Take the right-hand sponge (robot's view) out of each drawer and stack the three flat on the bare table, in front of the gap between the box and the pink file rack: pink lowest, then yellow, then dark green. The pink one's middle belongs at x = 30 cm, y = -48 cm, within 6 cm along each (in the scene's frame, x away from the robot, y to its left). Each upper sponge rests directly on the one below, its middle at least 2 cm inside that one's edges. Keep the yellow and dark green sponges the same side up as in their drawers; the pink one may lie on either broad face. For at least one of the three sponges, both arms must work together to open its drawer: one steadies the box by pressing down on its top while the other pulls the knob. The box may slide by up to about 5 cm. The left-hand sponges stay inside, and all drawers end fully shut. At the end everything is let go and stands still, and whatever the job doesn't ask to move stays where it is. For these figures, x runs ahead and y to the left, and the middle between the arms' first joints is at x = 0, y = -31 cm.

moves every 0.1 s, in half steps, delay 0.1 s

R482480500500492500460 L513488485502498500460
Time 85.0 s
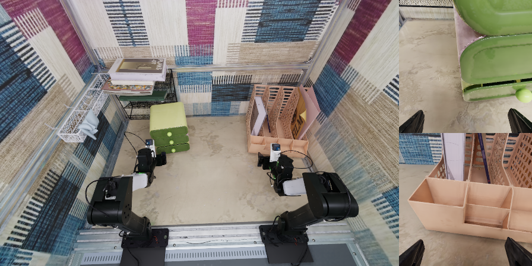C550 R591698377502533594600495499094 L435699380495550587600500506094

R461458499498484500460 L526478470504496501460
R432422499500470500460 L552454458508494500470
R406398503500460502460 L564434457511490502490
R389402500496454501460 L568422466515484501494
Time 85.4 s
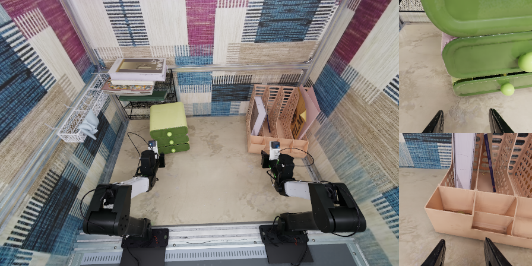C550 R586689377495531595600496506037 L441694376496547588600501504048

R382422494487452499473 L563424471515476501500
R375442491483452498490 L555426480513472501500
R373446492483454496500 L549418489515470501500
R386454495487460497500 L527428494515472501500
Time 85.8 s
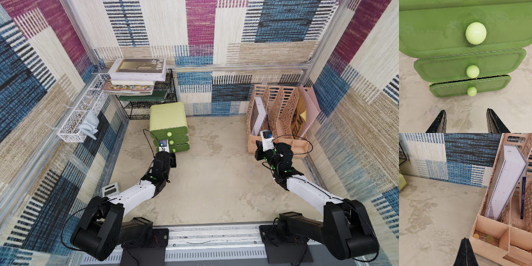C550 R568672379473531591596497529000 L457682371494540591600501506045

R399462498489464498500 L509446496511474502500
R410474500489470498500 L497464495506478501500
R434486498491478496500 L495472497504484501500
R430478499495478497500 L496480499504488499500
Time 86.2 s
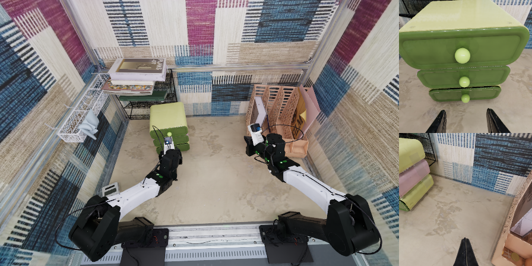C550 R552666379458534584589498545000 L461675371486535593599502514045

R427470504498478498500 L494484499504492499500
R412464508498474500500 L496486501504494499500
R430468506500478500500 L498486502
R429468504500478500500 L500486502
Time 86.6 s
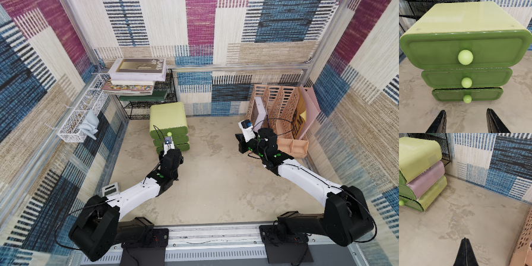C550 R541662381450537578584499554000 L461674370484535592599503517045

R425470504500478500500 L500486502
R409464506500474500500 L500486502
R427470502500478500500 L500486502
R429468502500478500500 L500488502
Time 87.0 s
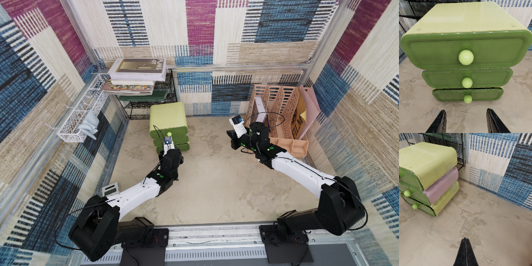C550 R530658383442537573578499562000 L461674370483535592599503517045

R425468503500478500500 L500486502
R409464506500474500500 L500488502
R426472500500478500500 L502488502
R429476502500478500500 L502488502
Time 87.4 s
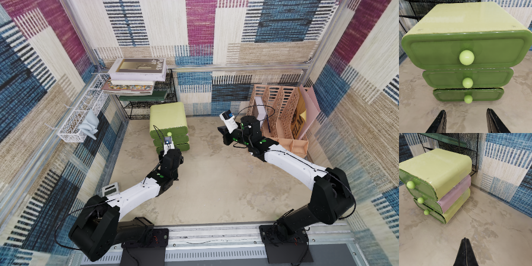C550 R519654385435537567572500569000 L460674370483535592598503517045

R426478506500476500500 L502488502
R408474512500472500500 L500488502
R426480506500476500500 L500488502
R428486506500482500500 L500488502
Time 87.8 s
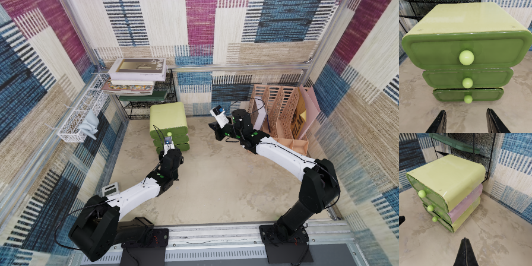C550 R508651388429537560565500576000 L460674370483534592598503517045

R425488513498486500500 L502488502
R411486522500486500500 L502488502
R430490516500490500500 L502490502
R435498519498492498500 L500492502
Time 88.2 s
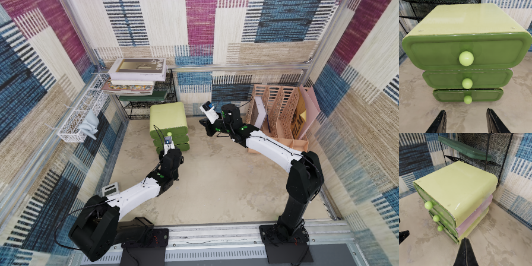C550 R497649392425536556560500580000 L461674370483534592598502518045

R434500527 L500492502
R421498540 L500492502
R436506527 L500492502
R442514523 L500492502
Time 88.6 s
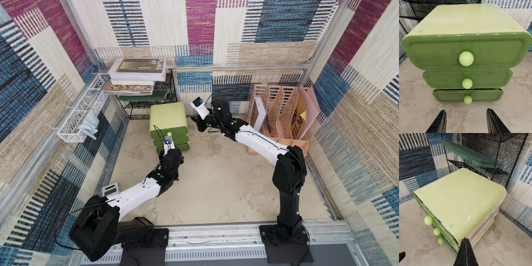C550 R486648397424536554557500582000 L461674370483534592598502518045

R448512524 L500492502
R445504531 L500494502
R450508525
R459512517
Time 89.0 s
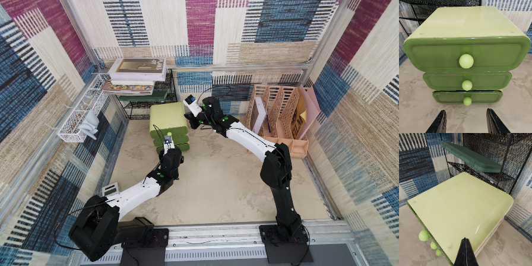C550 R478649403424536554557500582000 L461673371482533593598502518045

R466512512
R471510509
R475508506
R476508503
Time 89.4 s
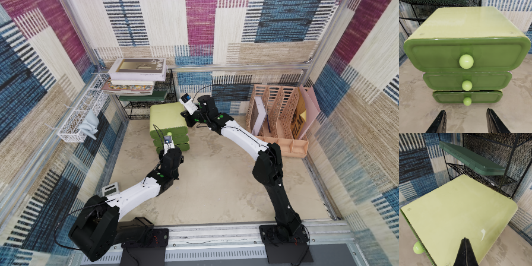C550 R474650406424536554557500582000 L461673371482533593598502518045

R476510503
R474512504
R476512503
R481512498
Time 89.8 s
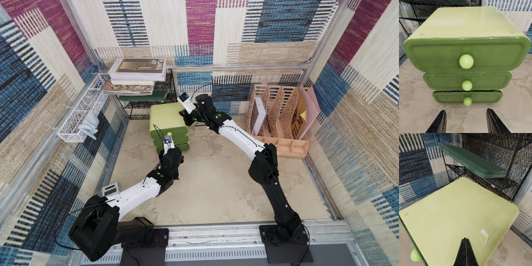C550 R472650408424536554558500582000 L461673371482534593598502518045

R485510495
R488508494
R488506494
R488506494
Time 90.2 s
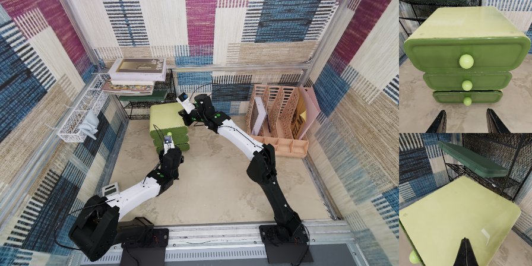C550 R471650408424537553558500582000 L461673371482534593598502518045

R488506494
R488506494
R488506494
R488506494
R489506496
R491506498
R496502501
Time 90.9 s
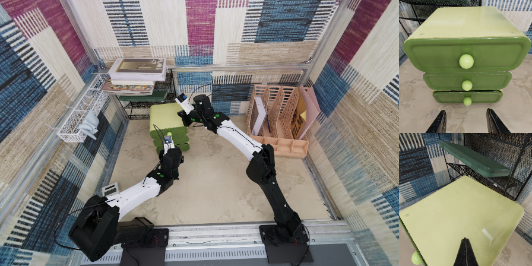C550 R470651407424538553557500582000 L461673371482534593598502518045

hold
R500496502
hold
hold
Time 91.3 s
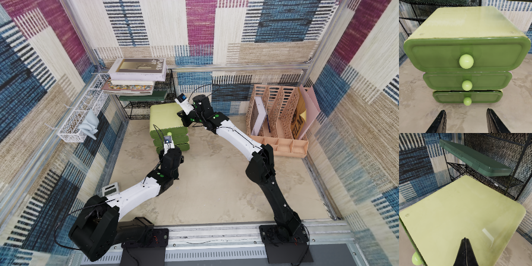C550 R469651407424538553557501582000 L461673371482534593598502518045

hold
R499520504500502498505 L496498517498500498505
R498540509497502495500 L493494534498500498505
R498556509494502491500 L489492560494500499500
R497566507492500490500 L486498577490502500500
R499552504494500491500 L492506557490504500500
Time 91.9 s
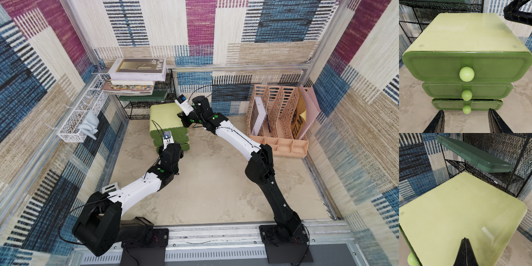C550 R469655408425540553558501581000 L460670377481533592598500521049

R502546502494500491500 L495512550497506503500
R502546500496500491500 L496518548499508504500
R502556500493500489500 L495516552501506504500
R502570500493498485500 L495504550503506503500
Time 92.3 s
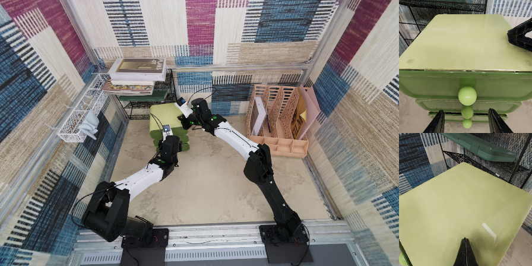C550 R469660408426543552559501581000 L458671385480536591598501521049

R502574498491498486500 L500494537504506501500
R502588498490498482500 L500494529504506501500
R502588498488498482500 L500500518502506502495
R503588495488498482500 L499504513500506502495
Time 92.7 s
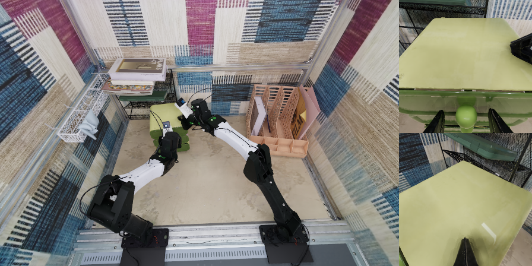C550 R469660409426542553558500581000 L457670390481534592598500520048

R505588495486500483500 L500506508500504502490
R505588493486500483500 L500504508500504502490
R506588492486500483500 L500504508500504502490
R506588492485500481500 L500506508500504502490
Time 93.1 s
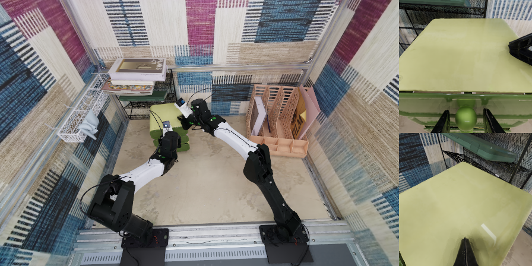C550 R468660409426542553558500581000 L457670390481534592598500520036

R506588492485498481500 L500506508500504502490
R508588492483498481500 L500506508500504502490
R508588492483498481500 L500506508500504502490
R508588492483500481500 L500506508500504502490
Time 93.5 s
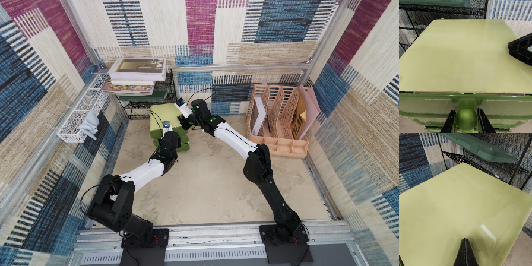C550 R468660409426541553558500581000 L457670390481534592598500520023

R508588490483500481500 L499506506500504502495
R508588492483500481500 L499506506498504502495
R508588492483498481500 L503506485494504501495
R508588492483500481500 L507506466492504500505
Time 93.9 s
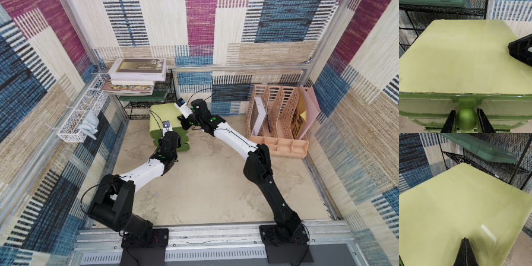C550 R468660409426541553558500581000 L457670390481534592598500520023

R508588490483498481500 L512508436479504497500
R508588492483500481500 L515510411466502495500
R508588492483500481500 L512510417468502495500
R508588492483500481500 L514512417466500493500
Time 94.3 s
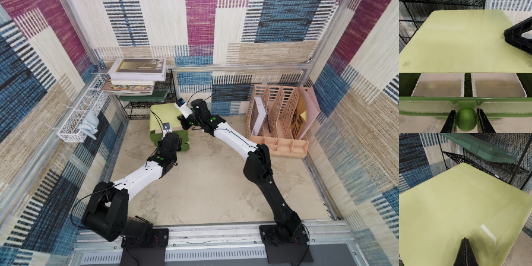C550 R468660409426541553558500581000 L459670383482542589598502519023

R508588492483500481500 L516510414461500492500
R508588492483498481500 L513512421465500491500
R508586492483498481500 L515512413463500490500
R508586490483500481500 L516512406460498488500
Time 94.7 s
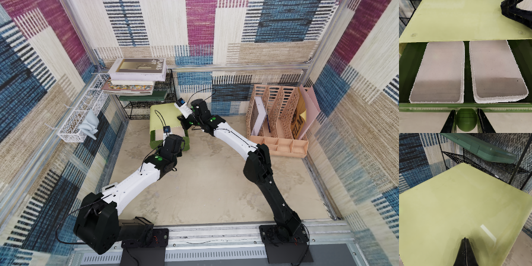C550 R468660409426541553558499581000 L461670372483556581598503518023

R508586490483500481500 L514510415465498489500
R508586492483500481500 L514510409462498488500
R508584490483500481500 L515510402458498487500
R508584490483500481500 L511510413464498487500
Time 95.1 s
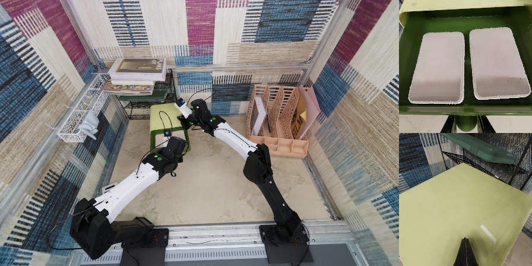C550 R468660409426541554558499581000 L463670361484568571598504518023

R508584490484498483500 L510510418464496487500
R508584490484498483500 L509510420466496487500
R508560490485498487500 L507508431473496490500
R508536488488498490500 L504508444479496490500
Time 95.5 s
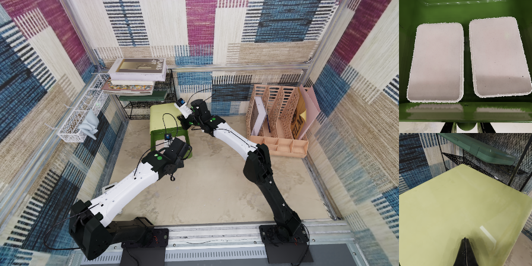C550 R468660410426540554558498581000 L465670352486578561598504518023

R510538488487500489500 L501508459486496493522
R510538488487500489500 L500508471490498494522
R510538490487500489500 L497508478493498495514
R510538488487498489500 L496506482493498497500
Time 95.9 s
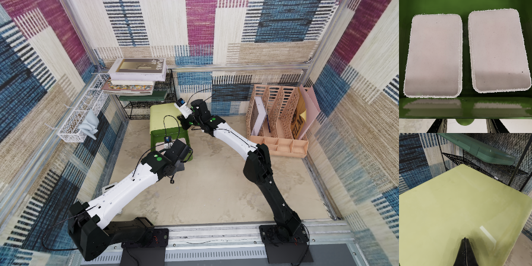C550 R468660410426540554558498581000 L466671348488581558598501518044

R510538488487498489500 L495506485494498499500
R508538490487498489500 L495506485
R516494490493498497500 L495476487
R523450493500498508500 L497448488
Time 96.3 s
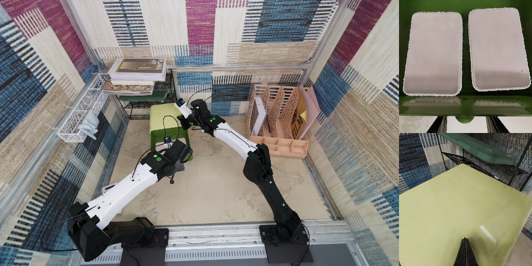C550 R468660409426541554558499581000 L466670347489581557598501519044

R546440488500502508500 L503424493492500500500
R570428482500506508500 L506426492486500503500
R583416475502506508500 L506436488479500507500
R571414486505506511500 L498468482479500509500
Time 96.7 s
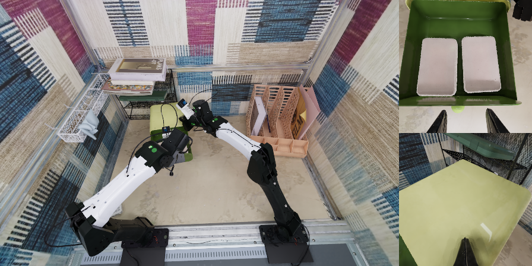C550 R472660407427543553559500581000 L469655350492580559598496519044

R575414487507508511500 L498494500475500508540
R582412482508510510500 L499516521471502507540
R592402473510510510500 L507516548470502505525
R576382481516510515500 L502518538475502506505
